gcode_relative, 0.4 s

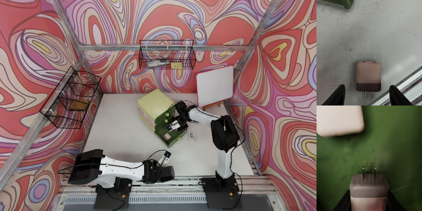R 365 -86 37, 11 24 -96, 86 47 22, 41. L 82 28 49, 42 -28 -86, -57 -82 -2, 61. Camera -129 53 883, 64 0 -77, -1 -100 0

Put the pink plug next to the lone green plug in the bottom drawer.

T1 G91 G1 X0.0 Y0.0 Z0.0 A0.0 B0.0 C0.0 S28.7
T2 G91 G1 X3.0 Y-3.4 Z-13.4 A0.4 B0.2 C-0.1 S61.6
